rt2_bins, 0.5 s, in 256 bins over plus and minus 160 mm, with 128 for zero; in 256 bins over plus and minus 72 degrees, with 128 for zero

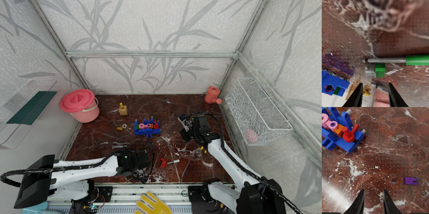R 307 -191 127, 55 38 -74, 57 -82 0, 28. L 149 100 58, 39 10 -91, -65 73 -20, 34. Camera -53 -57 797, 64 0 -77, 0 -100 0

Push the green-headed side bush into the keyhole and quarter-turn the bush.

0 128 128 128 128 128 128 181 128 128 128 128 128 128 157
